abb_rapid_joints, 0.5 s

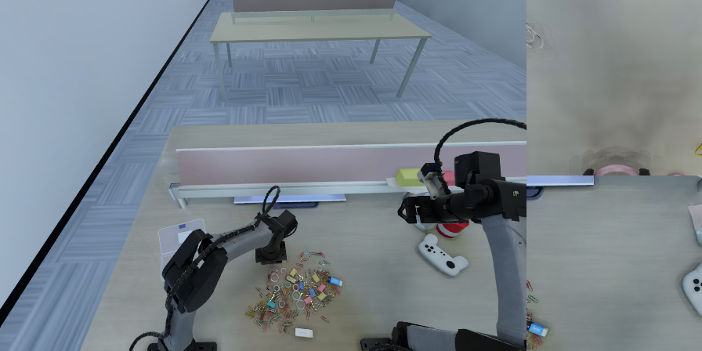R joints -13 76 98 -84 -6 -11, 272 -352 308, 48 0 -88, 0 -100 0, 93. L joints -45 114 80 -53 0 -48, 265 42 27, 3 -3 -100, 4 -100 4, 27. Camera -70 63 839, 68 0 -73, -2 -100 -2
T_ROB_R: MoveAbsJ [-12.7,76.4,98.2,-84.0,-6.2,-11.2], vmax, fine, tool0;
T_ROB_R: g_MoveTo 93.2;
T_ROB_L: MoveAbsJ [-45.2,114.4,79.9,-52.9,0.1,-47.6], vmax, fine, tool0;
T_ROB_L: g_MoveTo 26.9;

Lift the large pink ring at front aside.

T_ROB_L: MoveAbsJ [-44.6,116.5,81.5,-54.5,0.3,-46.0], vmax, fine, tool0;
T_ROB_L: g_MoveTo 20.9;
